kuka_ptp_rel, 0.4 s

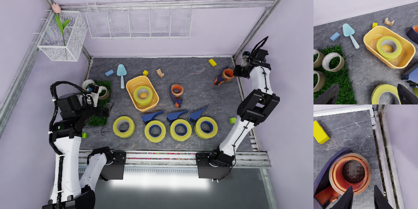R joints -22 134 118 -44 -7 -13, 541 -503 89, 51 -7 -86, -14 -99 0, 31. L joints 12 50 54 -48 23 21, 265 288 233, 71 -26 -65, -33 -94 1, 91. Camera 0 0 851, 38 3 -93, 2 -100 -3

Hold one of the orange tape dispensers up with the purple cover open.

R: PTP_REL {A1 -0.02, A2 0.10, A3 0.17, A4 -0.02, A5 -0.15, A6 -0.04}
R: GRIP(32.5)
L: GRIP(91.5)
